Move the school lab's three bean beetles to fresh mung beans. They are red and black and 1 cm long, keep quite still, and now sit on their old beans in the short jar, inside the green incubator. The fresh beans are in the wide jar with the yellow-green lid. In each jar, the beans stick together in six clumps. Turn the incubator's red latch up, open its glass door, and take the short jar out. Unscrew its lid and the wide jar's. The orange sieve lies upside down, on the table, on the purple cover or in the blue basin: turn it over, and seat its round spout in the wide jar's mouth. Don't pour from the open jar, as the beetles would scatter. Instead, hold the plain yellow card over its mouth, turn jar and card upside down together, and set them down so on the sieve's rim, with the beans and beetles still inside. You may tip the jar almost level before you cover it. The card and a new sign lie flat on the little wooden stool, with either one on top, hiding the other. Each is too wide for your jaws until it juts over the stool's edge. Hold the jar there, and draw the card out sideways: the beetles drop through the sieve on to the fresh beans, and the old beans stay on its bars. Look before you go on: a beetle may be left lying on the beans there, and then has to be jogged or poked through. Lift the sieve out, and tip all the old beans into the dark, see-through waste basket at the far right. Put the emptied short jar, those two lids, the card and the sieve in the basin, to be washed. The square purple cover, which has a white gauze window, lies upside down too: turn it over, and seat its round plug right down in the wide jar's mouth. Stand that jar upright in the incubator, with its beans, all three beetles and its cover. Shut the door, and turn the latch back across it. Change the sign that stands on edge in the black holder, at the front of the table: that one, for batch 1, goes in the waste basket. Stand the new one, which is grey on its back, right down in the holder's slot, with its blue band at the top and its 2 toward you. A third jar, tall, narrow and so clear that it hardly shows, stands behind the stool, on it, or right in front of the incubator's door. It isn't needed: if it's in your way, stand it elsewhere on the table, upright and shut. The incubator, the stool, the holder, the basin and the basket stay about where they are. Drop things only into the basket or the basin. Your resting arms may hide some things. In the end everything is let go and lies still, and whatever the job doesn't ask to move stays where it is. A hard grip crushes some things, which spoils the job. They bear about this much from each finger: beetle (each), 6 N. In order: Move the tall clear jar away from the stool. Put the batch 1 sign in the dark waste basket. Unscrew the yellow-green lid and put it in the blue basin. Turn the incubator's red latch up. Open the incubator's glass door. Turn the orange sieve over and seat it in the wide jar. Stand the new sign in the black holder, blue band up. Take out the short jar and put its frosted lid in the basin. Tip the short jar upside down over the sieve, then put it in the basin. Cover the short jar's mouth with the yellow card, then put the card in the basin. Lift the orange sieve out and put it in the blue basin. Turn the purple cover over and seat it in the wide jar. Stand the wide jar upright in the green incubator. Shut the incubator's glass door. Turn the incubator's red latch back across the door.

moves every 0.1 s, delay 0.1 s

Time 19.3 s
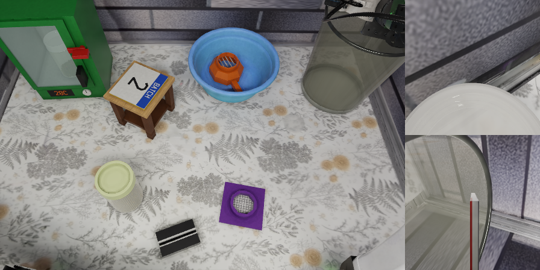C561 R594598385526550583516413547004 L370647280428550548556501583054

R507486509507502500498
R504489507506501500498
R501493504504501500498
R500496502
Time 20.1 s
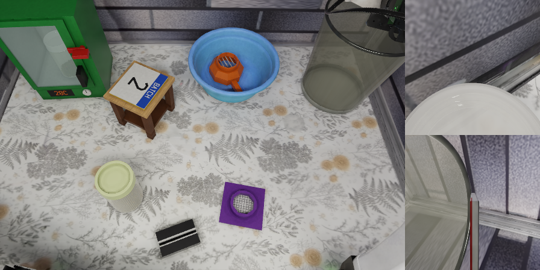C561 R596594388528544585517410540004 L370647280428550548556501583054

R499502499
R499502500
R499502500
R499502500
R499502500
R499502500
R499502500
R500502499
R500502499
R500502499
R499502500
R500502499499499500540 L500501500499500499525
R500502499499500501540 L500501500499500499525
R498503497498500501540 L505502499499501497521
R495504494497500502540 L509502499498502496500
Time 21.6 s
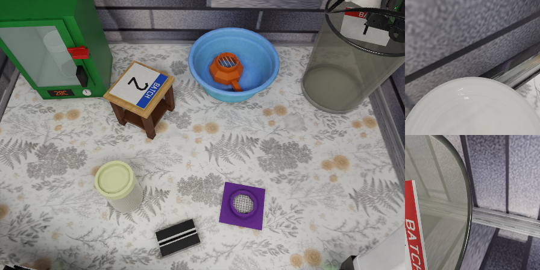C561 R596594388528544585517410540045 L370647280428550548556500583077

R484505484495500504540 L519496494498503495500
R475504475493500506527 L527487490499504497500
R465502468492500507511 L527474488500502501500
R460498462491500508500 L527470491500502502500
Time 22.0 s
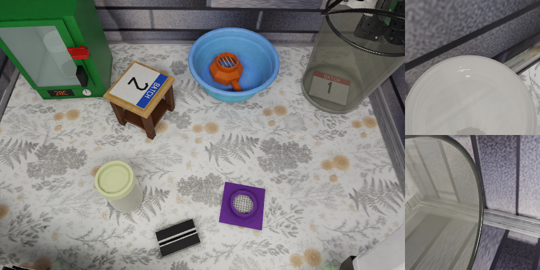C561 R592596386527549583520413545092 L374645278429551548556499583078

R465497462492501508500 L526473495500503502500
R469499463492501507500 L519469501502503504500
R470499465492501507500 L513464506504503507500
R469498464492501507500 L510458512506504509500
